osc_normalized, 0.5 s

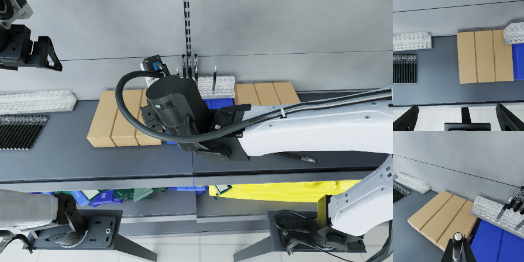R 255 108 227, 79 53 -30, 55 -83 -2, 10. L 276 354 303, 46 1 -89, -1 -100 -2, 92. Camera -84 0 557, 59 0 -80, 1 -100 0

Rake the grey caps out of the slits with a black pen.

[0.337, -0.023, -0.012, 0.057, -0.062, -0.003, 1.00, 0.000, 0.000, 0.000, 0.000, 0.000, 0.000, -1.00]
